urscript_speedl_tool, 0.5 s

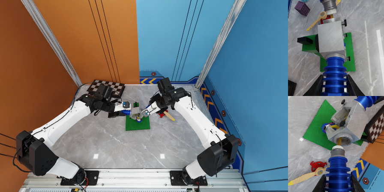R 45 572 393, -44 83 33, -54 -54 65, 40. L -131 603 376, 60 78 19, 0 24 -97, 39. Camera 796, -1 77 64, 100 1 0

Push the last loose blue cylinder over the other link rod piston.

speedl(in_tool([0.009, 0.000, 0.015, 0.00, 0.00, 0.00]), a=5) # right
rq_move(255) # right
speedl(in_tool([0.000, 0.000, 0.000, 0.00, 0.00, 0.00]), a=5) # left
rq_move(255) # left
